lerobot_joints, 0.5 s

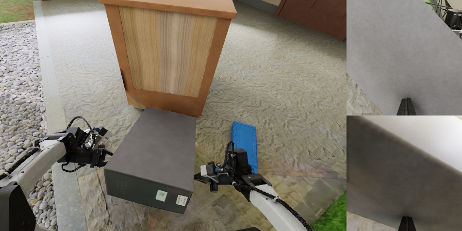R joints 7 68 35 -21 -70 -58, 213 -124 184, 8 96 -28, 99 -5 10, 0. L joints 5 96 67 -68 70 38, 287 175 196, 3 -94 -34, -51 -31 80, 0. Camera 27 -6 789, 63 -7 -77, -3 -100 6
{"right_j1.pos": 7.3, "right_j2.pos": 67.7, "right_j3.pos": 34.9, "right_j4.pos": -21.4, "right_j5.pos": -70.1, "right_j6.pos": -58.4, "right_grip.pos": 0, "left_j1.pos": 4.5, "left_j2.pos": 95.8, "left_j3.pos": 67.2, "left_j4.pos": -68.1, "left_j5.pos": 70.0, "left_j6.pos": 38.5, "left_grip.pos": 0}

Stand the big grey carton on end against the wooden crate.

{"right_j1.pos": 8.4, "right_j2.pos": 65.8, "right_j3.pos": 37.7, "right_j4.pos": -20.4, "right_j5.pos": -73.4, "right_j6.pos": -56.0, "right_grip.pos": 0, "left_j1.pos": 3.6, "left_j2.pos": 93.2, "left_j3.pos": 67.7, "left_j4.pos": -73.7, "left_j5.pos": 74.2, "left_j6.pos": 38.1, "left_grip.pos": 0}
